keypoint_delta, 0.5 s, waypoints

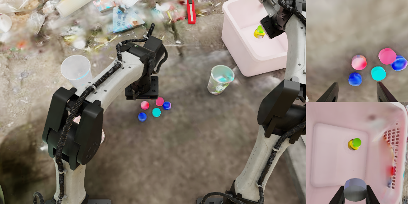R 396 616 560, 22 81 55, 82 -45 34, 28. L -31 744 358, 2 100 3, 100 -2 1, 51. Camera 817, 0 91 41, 100 0 0

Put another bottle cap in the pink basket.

R520571538500488518487492513 L503512501502501495493499492
